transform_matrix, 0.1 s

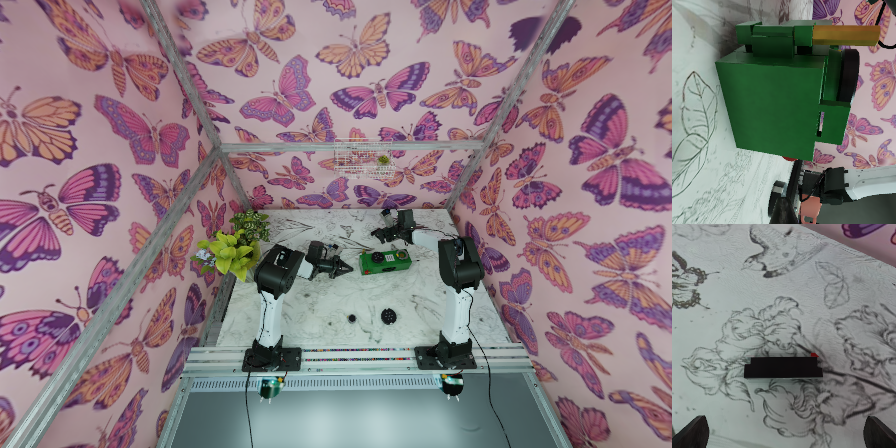R 534 -164 64, 61 35 -71, 51 -86 2, 91. L 329 12 55, -1 -97 -25, -1 -25 97, 0. Camera -114 77 889, 65 0 -76, -1 -100 0
right matrix: 0.601 0.512 0.615 0.534 0.376 -0.859 0.348 -0.164 0.706 0.022 -0.708 0.064; gripper: 0.091
left matrix: 1.000 -0.011 -0.014 0.329 -0.016 -0.255 -0.967 0.012 0.007 0.967 -0.255 0.055; gripper: 0.000

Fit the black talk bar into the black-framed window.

right matrix: 0.607 0.522 0.599 0.532 0.374 -0.853 0.365 -0.163 0.701 0.002 -0.713 0.055; gripper: 0.092
left matrix: 1.000 -0.009 -0.014 0.329 -0.016 -0.256 -0.967 0.012 0.005 0.967 -0.256 0.055
